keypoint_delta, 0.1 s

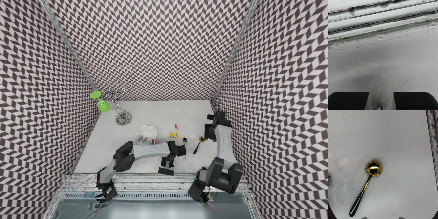R 299 745 341, 8 95 29, 98 -3 -18, 48. L 7 861 281, -14 99 2, -97 -14 19, 3. Camera 881, -1 77 64, 100 2 0

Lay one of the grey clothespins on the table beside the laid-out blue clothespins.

R500500500504500499496500501 L500500500487498503513502497
